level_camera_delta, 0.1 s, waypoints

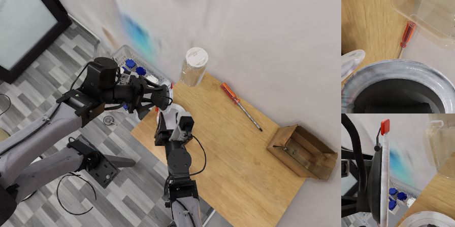R -3 585 152, -14 23 96, 93 36 5, 53. L -46 573 219, 86 48 16, 33 -77 54, 54. Camera 715, 0 96 27, 100 0 0

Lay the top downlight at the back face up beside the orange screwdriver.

R495490503505499502501 L504486498504503494459
